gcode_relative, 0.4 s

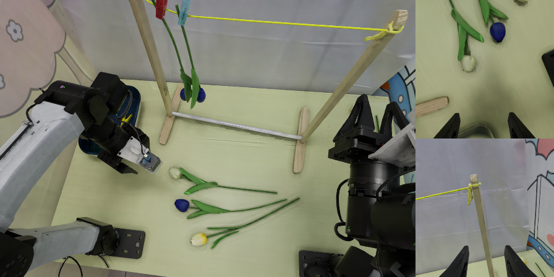R 258 -216 384, 99 -14 4, -14 -98 -12, 44. L 202 220 136, -16 -29 -94, -90 43 2, 56. Camera 54 5 718, 36 8 -93, 11 -99 -4

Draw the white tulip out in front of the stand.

T1 G91 G1 X0.4 Y-0.3 Z1.0 A0.2 B-0.3 C-0.2 S44.2
